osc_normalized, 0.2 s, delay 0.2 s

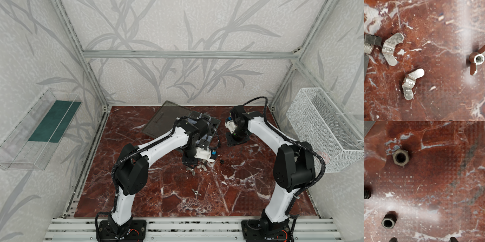R 373 -211 103, 15 4 -99, 27 -96 0, 41. L 255 0 119, -10 -17 -98, -99 14 8, 39. Camera -117 51 886, 63 0 -77, 0 -100 0

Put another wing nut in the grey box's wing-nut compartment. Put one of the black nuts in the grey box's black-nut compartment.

[0.134, 0.117, -0.106, -0.005, 0.023, 0.113, 0.12, -0.188, -0.026, -0.139, 0.083, -0.013, -0.183, 0.15]
